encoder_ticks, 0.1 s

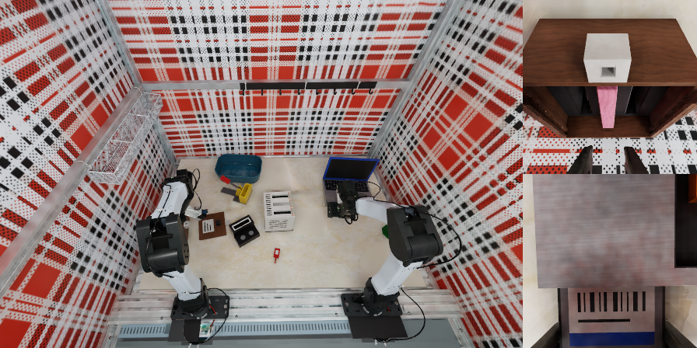R joints 7 100 53 -20 5 11, 372 -271 18, 41 -2 -91, -8 -100 -1, 70. L joints 11 97 74 -65 -31 94, 289 443 122, -5 50 -86, -99 -12 -1, 24. Camera -138 87 896, 65 -1 -76, -1 -100 0
2129,3182,2654,1821,2105,2172,70,2169,3148,2891,1309,1695,3112,24

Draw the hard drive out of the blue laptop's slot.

2148,3133,2604,1779,2115,2196,29,2169,3148,2891,1309,1695,3112,23
